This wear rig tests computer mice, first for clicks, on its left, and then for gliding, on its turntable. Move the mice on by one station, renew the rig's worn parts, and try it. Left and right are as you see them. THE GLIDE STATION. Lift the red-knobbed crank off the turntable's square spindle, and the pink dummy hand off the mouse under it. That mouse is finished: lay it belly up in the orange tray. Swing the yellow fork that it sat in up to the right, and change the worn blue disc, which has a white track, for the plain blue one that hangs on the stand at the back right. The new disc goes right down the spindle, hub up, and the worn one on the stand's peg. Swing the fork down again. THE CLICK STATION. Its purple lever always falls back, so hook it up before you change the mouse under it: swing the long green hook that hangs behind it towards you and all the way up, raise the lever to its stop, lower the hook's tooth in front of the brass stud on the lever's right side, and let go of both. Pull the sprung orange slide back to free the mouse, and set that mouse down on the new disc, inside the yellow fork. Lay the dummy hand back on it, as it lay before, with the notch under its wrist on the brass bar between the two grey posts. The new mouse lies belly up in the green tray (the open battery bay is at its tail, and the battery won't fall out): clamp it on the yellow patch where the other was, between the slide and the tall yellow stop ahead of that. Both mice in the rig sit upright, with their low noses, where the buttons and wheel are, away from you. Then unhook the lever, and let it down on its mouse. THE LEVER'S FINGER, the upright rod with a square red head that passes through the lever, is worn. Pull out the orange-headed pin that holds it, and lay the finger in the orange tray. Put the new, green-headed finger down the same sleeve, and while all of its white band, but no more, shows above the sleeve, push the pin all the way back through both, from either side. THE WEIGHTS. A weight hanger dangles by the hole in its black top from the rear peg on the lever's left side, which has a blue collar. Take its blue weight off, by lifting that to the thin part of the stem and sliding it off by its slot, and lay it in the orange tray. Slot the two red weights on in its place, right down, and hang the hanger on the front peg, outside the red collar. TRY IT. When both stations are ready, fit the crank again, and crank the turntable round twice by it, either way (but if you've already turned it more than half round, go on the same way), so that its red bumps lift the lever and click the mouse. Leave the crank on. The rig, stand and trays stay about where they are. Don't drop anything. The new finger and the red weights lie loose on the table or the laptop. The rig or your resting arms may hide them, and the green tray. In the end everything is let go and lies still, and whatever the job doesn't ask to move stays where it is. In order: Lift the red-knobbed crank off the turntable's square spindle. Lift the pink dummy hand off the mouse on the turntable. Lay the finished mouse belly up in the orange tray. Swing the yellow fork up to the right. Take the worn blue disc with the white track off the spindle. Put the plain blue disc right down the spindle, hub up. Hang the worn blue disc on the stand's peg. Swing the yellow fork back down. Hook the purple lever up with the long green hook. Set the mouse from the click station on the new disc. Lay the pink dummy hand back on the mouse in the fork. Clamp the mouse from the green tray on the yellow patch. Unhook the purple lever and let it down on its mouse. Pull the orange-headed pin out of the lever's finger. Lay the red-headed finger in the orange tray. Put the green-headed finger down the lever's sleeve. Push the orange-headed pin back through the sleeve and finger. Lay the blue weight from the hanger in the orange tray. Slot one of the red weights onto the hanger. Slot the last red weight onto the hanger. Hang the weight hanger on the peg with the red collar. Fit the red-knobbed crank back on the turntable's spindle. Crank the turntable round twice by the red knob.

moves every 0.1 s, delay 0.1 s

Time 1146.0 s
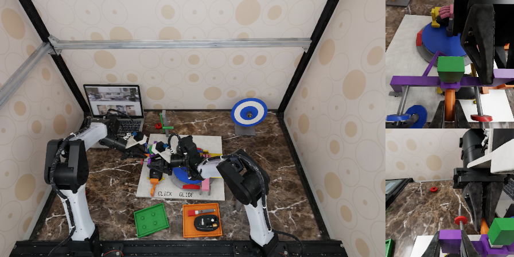C549 R450691363402519504505504600025 L445696376579560487490491401013

L500501499503501502500
L500501499503501502500
L500501499503501502500
L500501499503501502500
R500499500500500500518 L500501499503501502520
R500499500500500500518 L500501499503501502520
R499496501504500501511 L499499500503501502513
R499492502508499502500 L494497503503499502500
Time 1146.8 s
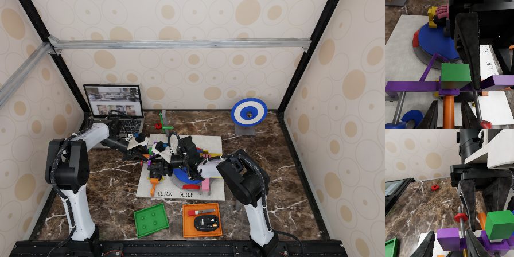C549 R450693362403522504506512599042 L447697375578560485488491401031

R498490502510499503500 L494497503503499502500
R498489503511499504500 L494497503503499502500
R510482502511499504500 L483488503503499502500
R522476502512499503500 L472479504502499502500
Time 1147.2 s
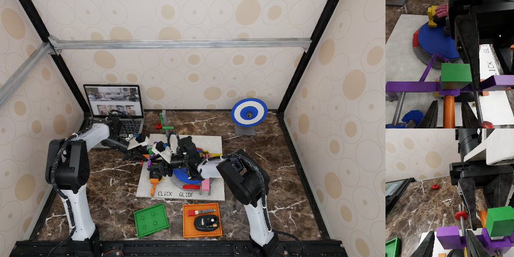C549 R451694362403523503507514599042 L447697375578561485488491401032

R533471500511500502500 L463469497502498501528
R538465499511500502500 L456463492503497501528
R541462495511504499500 L454460473502494499516
R543464491510509495500 L455454457503492498500
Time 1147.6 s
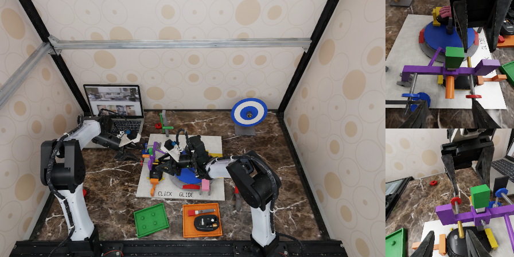C549 R461692363404527508513519597042 L438691375579561488492491401059

R551470488507515489500 L459455455505486495500
R557474490504520484500 L463461461506481493500
R564479493502524480500 L472473477507475489500
R569485493499526477500 L478481490508470486500
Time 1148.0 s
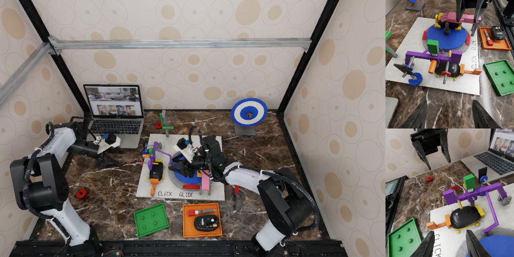C549 R478684358410538521531521593042 L425681362581559502508494400060

R573492491496527475500 L484489505510467485500
R576497489493528474500 L485493517512466485500
R577498488491528473500 L490501529513469487500
R577493489491528473500 L492507538513472489500
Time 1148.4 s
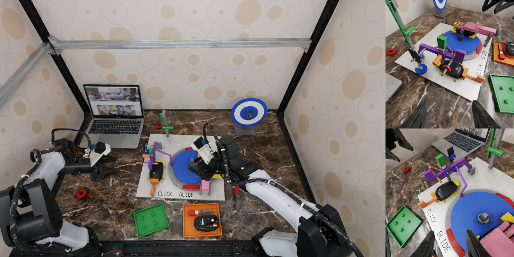C549 R501681354430560540561520577042 L422683356582549530537493407060

R575486490493527474500 L498516546512478491500
R573484490494526475500 L502519552513482494500
R569485489494523476500 L506525556513486496500
R565486489495521477500 L506531558513486499500
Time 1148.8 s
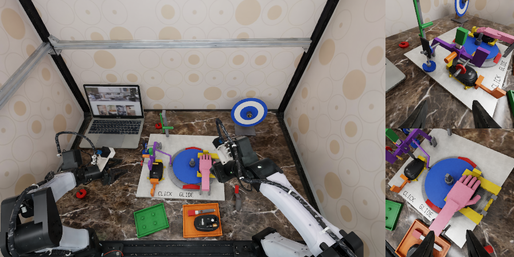C549 R524680349461580546585512552042 L425695361580541545553489416060

R544486494499512484500 L508524557513488500500
R525487498503504489500 L509511556515489502500
R510487503506498494500 L510496555517490502500
R503484507508496497500 L512490552516491502500
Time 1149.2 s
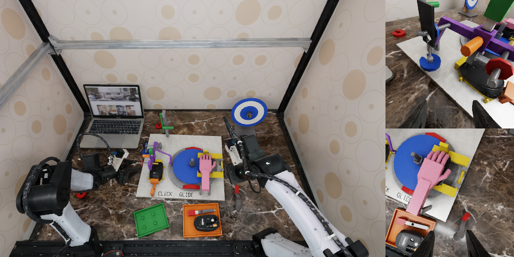C549 R538680344482589541593503536042 L433710371578540548557486419060

R499482510510495499500 L504484544515492502500
R498481512511495499500 L495480534513493502500
R498481512511495499500 L489480525512493501500
R498481513511495500500 L488483521510494501500
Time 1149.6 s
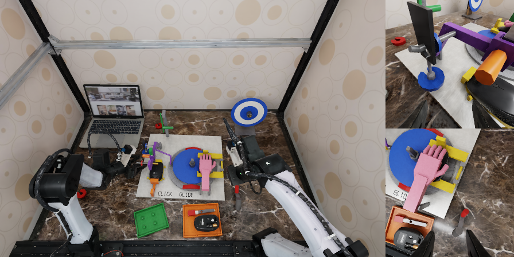C549 R539681343484590540594502535042 L438711378577539551558491419060

R498481513511494500500 L489485519509495501500
R497481513511494500500 L489487517508495501500
R496481512511494500500 L489487517508495501500
R496481512511494500500 L489487517508495502500
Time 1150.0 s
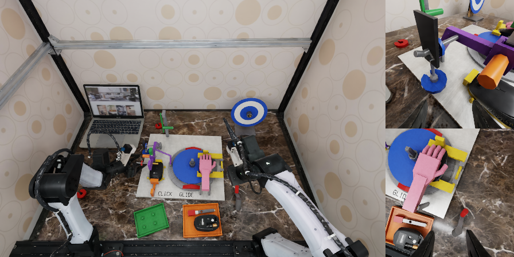C549 R539681343484590540594502534042 L438711379577538552559492420060

R496481512511494500500 L489488517508495502500
R497480513511494500500 L489488516508495502500
R497480513511494500500 L490488516508496501500
R497482512511494500500 L490487516508496501500
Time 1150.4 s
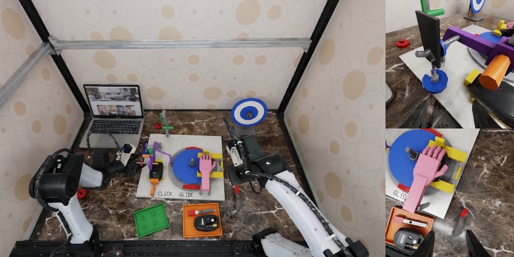C549 R539680344484590541594502534042 L438711379576538553559492420060

R497485511510494499500 L490488516508496501500
R497486510510494499500 L490488516507496501500
R497486511509494499500 L490488516507496501500
R497486511509494499500 L490488515507496501500
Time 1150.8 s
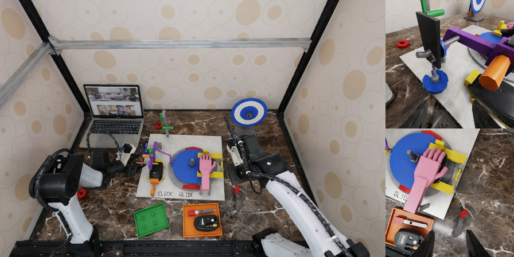C549 R539680344484589542594501534042 L438710379576537553559492420060

R497487511509494499500 L490488516507496501500
R497487511509494499500 L490488515507496501500
R497487511509494499500 L490488515507496501500
R497487511509494499500 L490488515507496501500
R497487511509494499500 L490488515507496501500
R497487511509494499500 L490488515507496501500
R497487511509494500500 L491489514507496501500
R497487509508495500500 L493492511505497501500
R498489507506496500500 L496496506503498501500
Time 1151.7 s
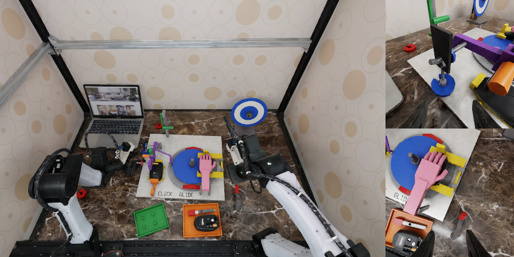C549 R539679345483588544593500536042 L436708382575535556561496421060

R498492505505497500500 L498498503
R498494504504497500500 L498499503
R498495504503497500500 L498499502
R499495504503497499500 L499499502
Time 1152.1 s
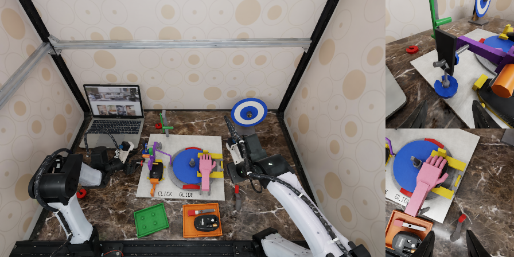C549 R539677346482587546593500537042 L435708382574535557562497422060

R499496503503497499500 L503501507
R498495503503498500500 L507503511
R499496503503498500500 L510504514
R499496503503498500500 L512504513
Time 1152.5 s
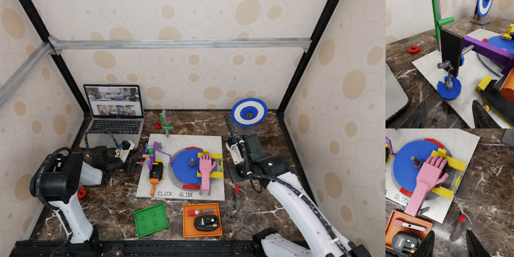C549 R539677346482587546593499537042 L436709384574535558563497422060

R499496503503498500500 L510502511
R498496503503498500500 L506501508
R499496503502498500500 L505501507
R499496503502498500500 L506502507
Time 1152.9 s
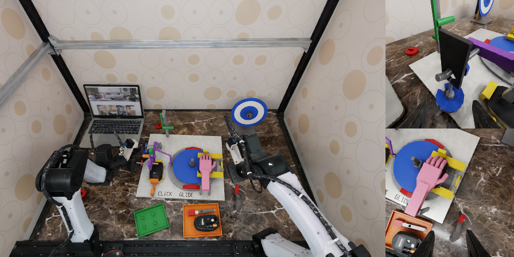C549 R539677346482587546593499537042 L438710387573535558563497422060

R499496503502498500500 L508502507
R498496503502498500500 L508502507
R499496503502498500500 L507501506
R499497503502498500500 L504501505
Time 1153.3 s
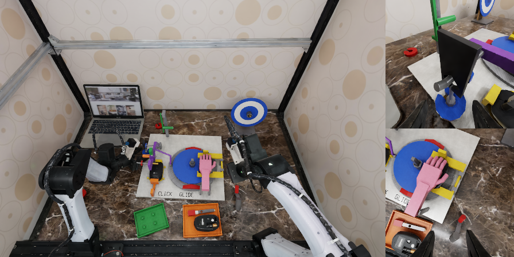C549 R539677346482587546593499537042 L440710389573535558563497422060

R499497502 L503501503
R499497502 L502500502
R499497502 L502500502
R499497502 L502500501
R499497502 L502500501
R499497502 L502500501
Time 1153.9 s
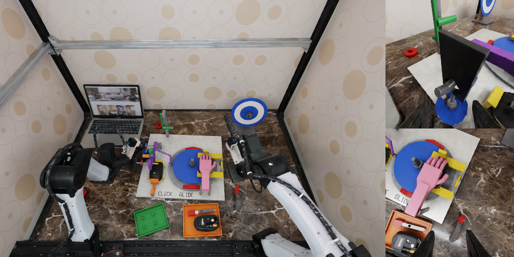C549 R539677346482587546592499538042 L440711390573535558563498422060

R499498502 L502500501
R499498502 L502500501
R499499501 L502500501
hold
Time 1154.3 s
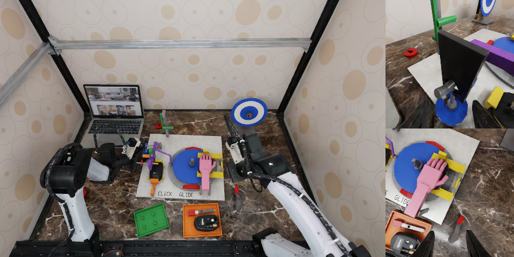C549 R539676347482586547592498539042 L440711390573535558563498422060

hold
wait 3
L500500500500500499495
L500500500500500499495
L500500500500500500490
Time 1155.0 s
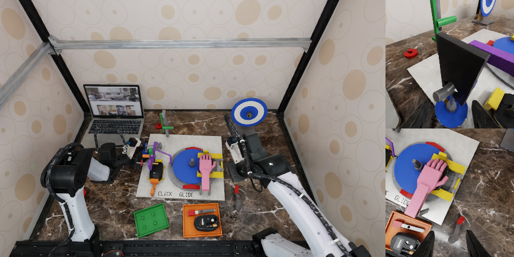C549 R539676347482586548592498539042 L441711390573535558563498422057

L500500499500501500490
L500500499500501500490
L500500499500501500490
L500500499500501500490
